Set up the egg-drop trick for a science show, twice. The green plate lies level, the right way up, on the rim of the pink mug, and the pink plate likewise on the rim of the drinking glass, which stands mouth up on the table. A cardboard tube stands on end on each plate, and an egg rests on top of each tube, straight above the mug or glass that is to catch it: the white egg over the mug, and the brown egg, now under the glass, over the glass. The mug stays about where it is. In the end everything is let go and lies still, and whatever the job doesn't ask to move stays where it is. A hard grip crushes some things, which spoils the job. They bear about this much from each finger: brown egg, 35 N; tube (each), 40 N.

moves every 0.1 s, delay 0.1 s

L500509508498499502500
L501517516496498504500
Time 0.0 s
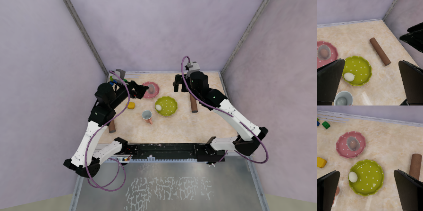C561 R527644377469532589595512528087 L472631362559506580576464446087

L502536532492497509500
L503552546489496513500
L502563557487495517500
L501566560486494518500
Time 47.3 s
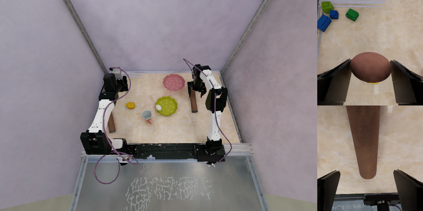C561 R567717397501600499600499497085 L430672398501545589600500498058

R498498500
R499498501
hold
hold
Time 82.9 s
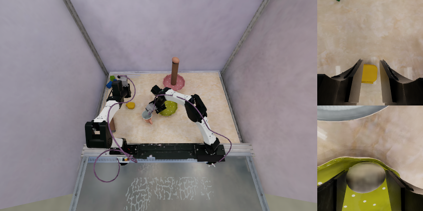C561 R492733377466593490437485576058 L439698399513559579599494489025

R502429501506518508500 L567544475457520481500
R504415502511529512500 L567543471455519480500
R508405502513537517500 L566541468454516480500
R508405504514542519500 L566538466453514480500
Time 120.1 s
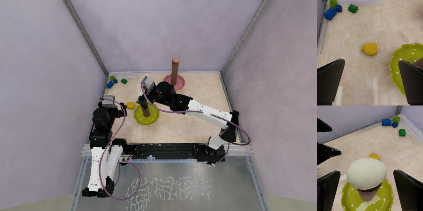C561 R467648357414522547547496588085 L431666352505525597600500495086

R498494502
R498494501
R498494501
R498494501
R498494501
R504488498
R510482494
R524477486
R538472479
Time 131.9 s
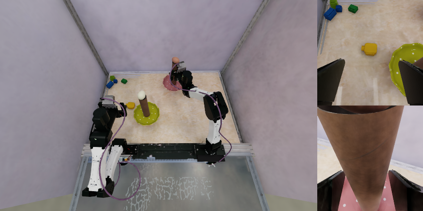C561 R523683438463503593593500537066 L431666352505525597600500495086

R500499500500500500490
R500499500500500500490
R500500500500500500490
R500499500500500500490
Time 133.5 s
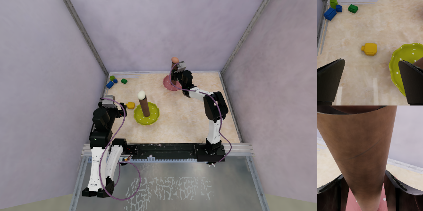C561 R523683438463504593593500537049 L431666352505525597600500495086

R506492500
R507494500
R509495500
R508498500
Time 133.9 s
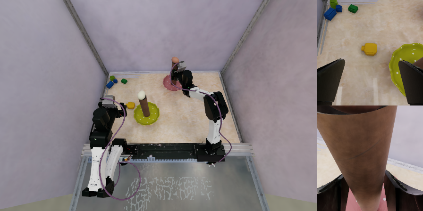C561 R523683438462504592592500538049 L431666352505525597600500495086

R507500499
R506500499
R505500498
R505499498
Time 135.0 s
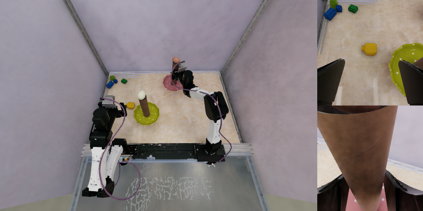C561 R524683438462502592592501538049 L431666352505525597600500495086

R503500499
R502500499
hold
hold
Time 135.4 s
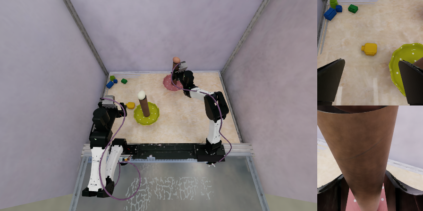C561 R525683438462502592592501538049 L431666352505525597600500495086

hold
hold
hold
hold
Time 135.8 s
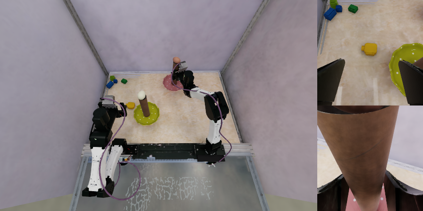C561 R525683438462503592592500538049 L431666352505525597600500495086

hold
hold
R499500500500500500538
R499500500500500500538
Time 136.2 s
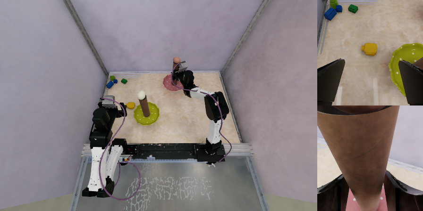C561 R525684438462503592592500538056 L431666352505525597600500495086

R499499500501500500530
R499496500
R499495501
R499495501
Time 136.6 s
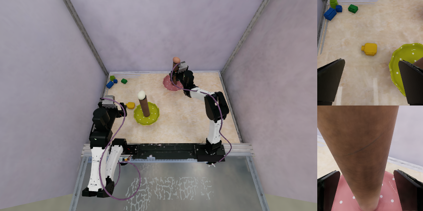C561 R525684438462505592592500538086 L431666352505525597600500495086

R499495501
R499495500
R499495501
R499496501
R500497500
R504497490
R509497479
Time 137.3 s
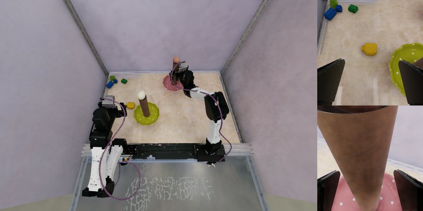C561 R525683438462503592592500538086 L431666352505525597600500495086

R514494466
R516485460
R512480469503500501500
R511480473503500501500
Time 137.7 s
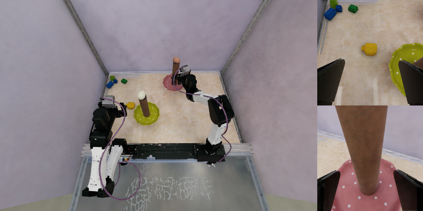C561 R530683426462504592592500538086 L431666352505525597600500495086

R510486477
R510495476
R509497479
R507497484
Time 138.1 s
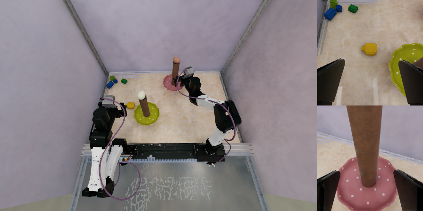C561 R533677419462501592592500538086 L431666352505525597600500495086

R506501488
R505505490497500499500
R504507491496500499500
R504507491496500499500
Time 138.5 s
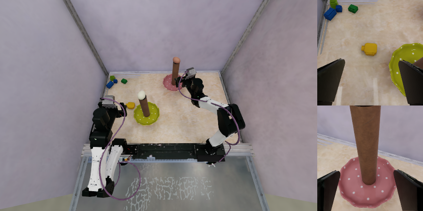C561 R534675416462499592592500538086 L431666352505525597600500495086

R504506491496500499500
R505507491496500498500
R504509492495500498500
R503511495495500498500
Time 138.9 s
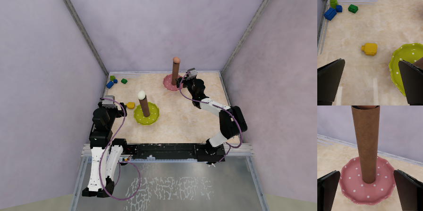C561 R535672413462498592592500538086 L431666352505525597600500495086

R502513497495500498500
R501515499494500498500
R501515499494500498500
R501514500495500498500
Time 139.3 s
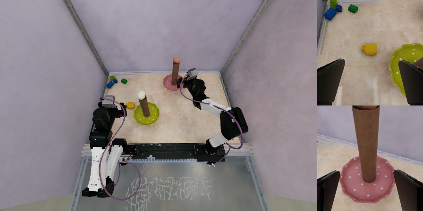C561 R535672412462498592592500538086 L431666352505525597600500495086

R501513500495500498500
R501511500496500498500
R501509500496500499500
R501506500
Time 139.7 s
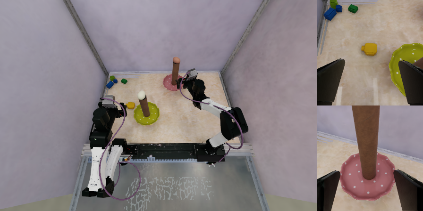C561 R536675412462502592593500538086 L431666352505525597600500495086

R500503500
hold
hold
R499498501
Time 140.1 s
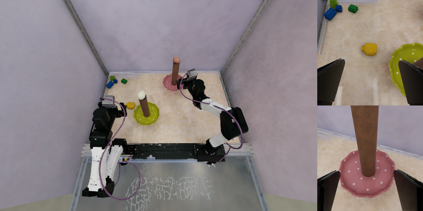C561 R536676412462503593593500538086 L431666352505525597600500495086

hold
hold
R499498501
R499498501
hold
hold
R499498501
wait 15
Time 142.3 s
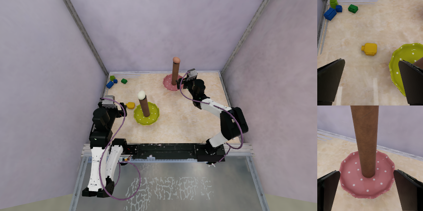C561 R536675412462503593593500538086 L431666352505525597600500495086

done
